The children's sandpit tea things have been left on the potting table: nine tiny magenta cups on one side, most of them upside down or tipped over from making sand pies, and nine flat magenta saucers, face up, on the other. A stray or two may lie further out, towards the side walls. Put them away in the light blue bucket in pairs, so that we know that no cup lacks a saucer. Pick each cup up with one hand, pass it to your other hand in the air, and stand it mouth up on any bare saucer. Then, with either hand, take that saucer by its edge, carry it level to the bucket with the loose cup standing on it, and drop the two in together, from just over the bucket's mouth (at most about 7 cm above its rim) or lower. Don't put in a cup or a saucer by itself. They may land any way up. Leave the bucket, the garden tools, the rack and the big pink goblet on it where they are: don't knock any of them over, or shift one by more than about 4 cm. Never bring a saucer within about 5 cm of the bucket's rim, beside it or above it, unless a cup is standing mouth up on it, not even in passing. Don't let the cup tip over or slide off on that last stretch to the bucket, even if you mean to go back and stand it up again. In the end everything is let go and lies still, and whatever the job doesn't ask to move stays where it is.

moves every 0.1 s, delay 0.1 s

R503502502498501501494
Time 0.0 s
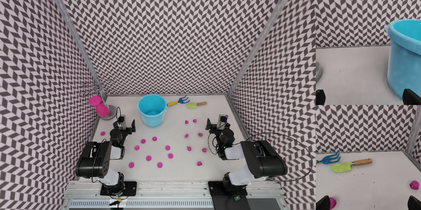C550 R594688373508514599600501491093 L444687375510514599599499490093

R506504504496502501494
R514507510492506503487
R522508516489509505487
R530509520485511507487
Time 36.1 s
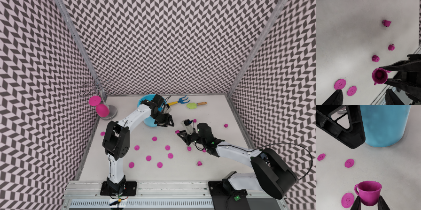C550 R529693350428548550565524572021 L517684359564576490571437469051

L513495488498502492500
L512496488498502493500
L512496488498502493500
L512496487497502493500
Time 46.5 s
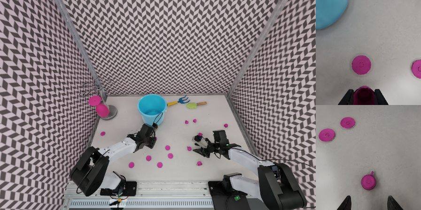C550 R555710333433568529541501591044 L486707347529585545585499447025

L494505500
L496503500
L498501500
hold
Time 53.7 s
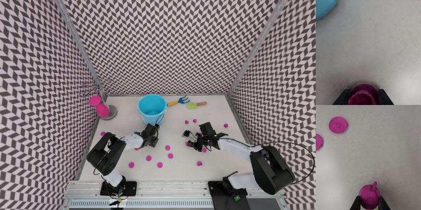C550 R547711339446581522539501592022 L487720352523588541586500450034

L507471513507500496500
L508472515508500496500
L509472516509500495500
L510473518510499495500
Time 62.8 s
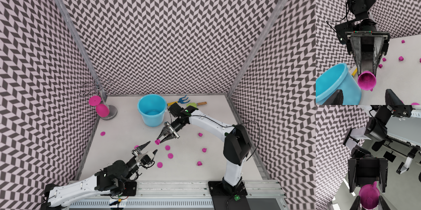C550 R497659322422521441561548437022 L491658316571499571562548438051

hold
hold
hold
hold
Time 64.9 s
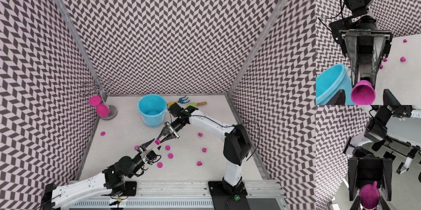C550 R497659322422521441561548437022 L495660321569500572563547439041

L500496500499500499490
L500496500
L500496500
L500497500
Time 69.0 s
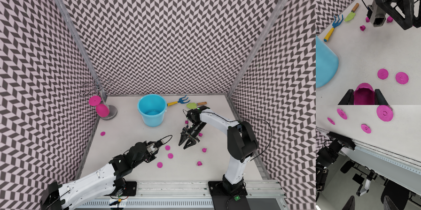C550 R534687323442560445581550469036 L496683328560551561554530421025

R549522492513487490500 L507517506485502506500
R548522492513487491500 L506517506485501506500
R547523492514487490500 L506517507485501506500
R546525491515487490500 L506519507485501506500
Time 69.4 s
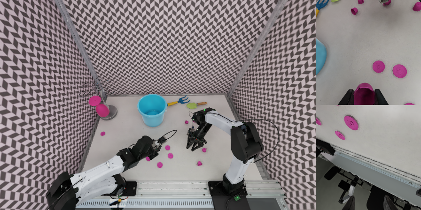C550 R546695322453570447587545483036 L498690331555566552551522417025

R542523492514488490500 L505518505486501506500
R539524492514488489500 L506519504485501507500
R535524492514488489500 L506519504485501507500
R532522491513489489500 L506518504485500507500
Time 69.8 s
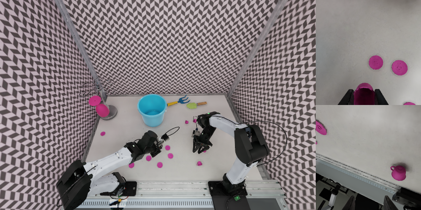C550 R556703320465580452592538497036 L501697334549577541549514414025

R525516494511492491500 L505518501486500507500
R519510496509494493500 L505516499487500506500
R514507497506495495500 L504515498488500506500
R512504495504496495500 L503513498489499505500
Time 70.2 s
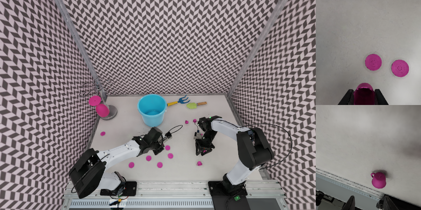C550 R561708319473586458594532506036 L503703335543584532549508413025

R511503494503496496500 L502510498491499505500
R510501493502497497500 L500506498493499503500
R509499493501498497500 L500506497494500503500
R508497493501498498500 L501507497494500503500
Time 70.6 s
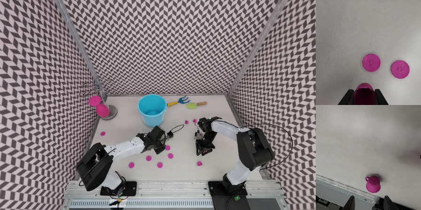C550 R562709320475588459595530508036 L504705335540587527549504413025

R507497492 L502509497493499504500
R507497492 L503507497493499504500
R507497492 L501504496495500503500
R506497493 L500502496496500502500
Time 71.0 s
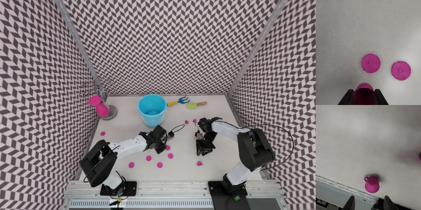C550 R562709319476589460595530509036 L505707336537590524550502414025

R505498494 L499501496497500501500
R503499494 L499501496497500501500
R502499496 L499501496497500501500
R501499498 L499501496497500501500
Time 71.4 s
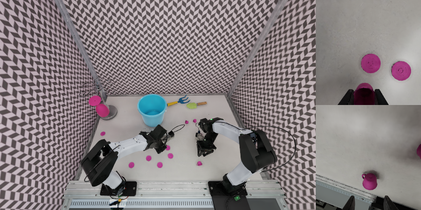C550 R563709318477589460595529510036 L505707336537590523550502414025

L499501497
L500501498
hold
hold
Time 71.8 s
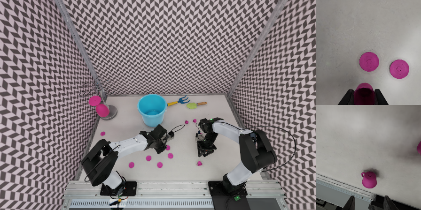C550 R564709318478589459595529510036 L504708335536591521550500414025

hold
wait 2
R499504498 L509502503
R499509496500502500500 L517505506
R498514493 L522508507
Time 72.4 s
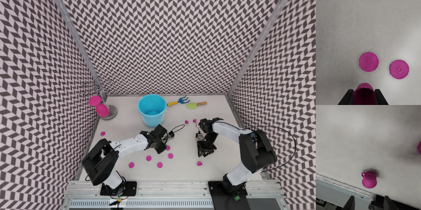C550 R564709317478588458595528510036 L506708335536591520550499414025

R496517494501504500500 L522509508
R493518497502504501500 L516507507
R491519498503505501500 L512506507503500499500
R490517499503504502500 L507505506503500499500
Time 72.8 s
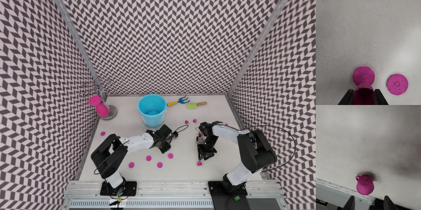C550 R564714313479588458596527508036 L511712336536592519550498413025

R489515500503504502500 L506505505503500499500
R490511502503503502500 L504503504503500499500
R490509503502503502500 L503502504503500500500
R492506503501502502500 L502503503
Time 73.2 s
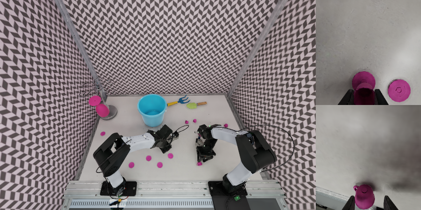C550 R563718312478589460596527507036 L512713337537591519550498413025

R493504502501502502500 L501505502
R494504501 L501506502
R494504500 L501507501
R494503500499502502494 L500507501
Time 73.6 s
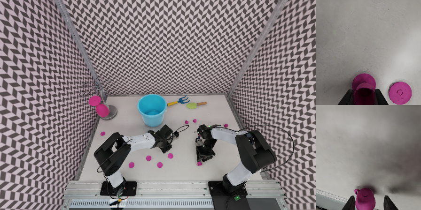C550 R563718313477589461596527506036 L513714338537591519550498413025

R495502500499501502494 L499508500
R497502499499501501493 L498508499
R498502499 L498508499
R500502499499500500487 L497508498
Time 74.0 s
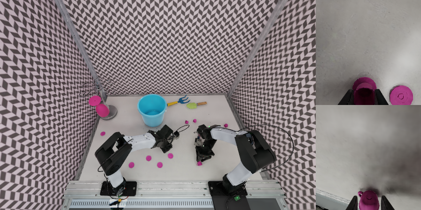C550 R561718313476589461596529505027 L514714338538590520550499413025

R500501499499500500487 L496508497
R501500499500500500491 L496507497
R501500500500500500494 L496507497
R501500500500500500495 L497506498
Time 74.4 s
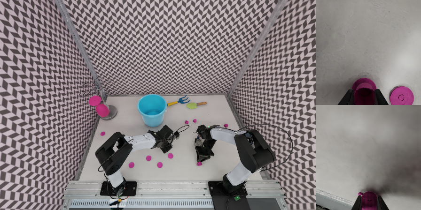C550 R561719313475589461596529505019 L513715338537591520550499413025

R501500500500500500495 L498503500
R500494503500500500505
R499487506
R497481509 L500500500500500500526
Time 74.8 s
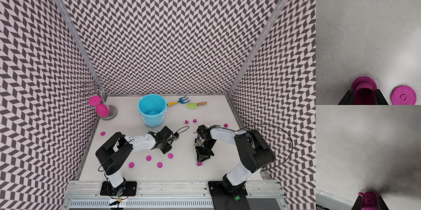C550 R561718313475588460596529505019 L513716338536591521550500413025

R496476512 L500500500500500500526
R497478510 L500500500500500500517
R499481505
R500486501 L500503499
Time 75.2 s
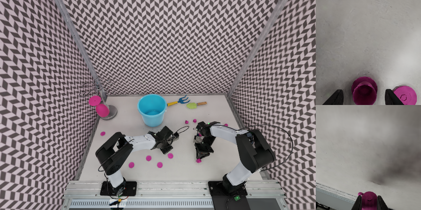C550 R560714316475589461596529505019 L513716338536591521550500413051

R501489501 L500506499
R500491502 L500509499
R500492503 L500510500
R499492504 L501509501
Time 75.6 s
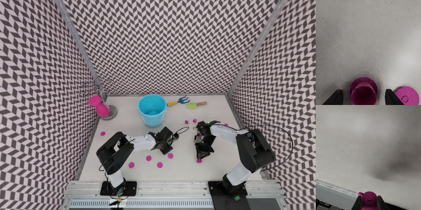C550 R560713316476588459596528505019 L512719337536591520550500413051

R499492504 L501508501
R499494503 L502506501
R500496502 L501504501
R500497501 L501503501
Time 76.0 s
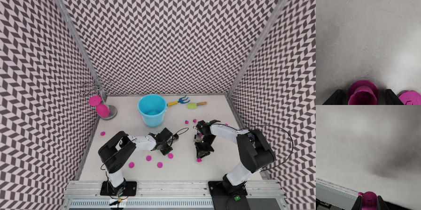C550 R560711316476588460596529505019 L513720337537591521550500413051

R500498501 L500503499
L499503499499500500494
L498503499499500500494
L498503498499500501492
